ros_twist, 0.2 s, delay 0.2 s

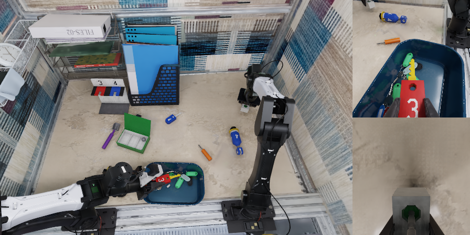R 483 -409 50, 26 -13 -96, -40 -91 1, 36. L 100 28 112, 22 -85 -48, -97 -25 0, 30. Camera -148 -19 889, 56 -3 -83, -6 -100 0

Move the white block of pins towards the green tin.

right_twist: {linear: {x: -0.104, y: 0.235, z: -0.012}, angular: {x: 0.01, y: -0.01, z: 0.34}}
right_gripper: {position: 0.000}
left_twist: {linear: {x: 0.000, y: 0.000, z: 0.000}, angular: {x: 0.00, y: 0.00, z: 0.00}}
left_gripper: {position: 0.000}
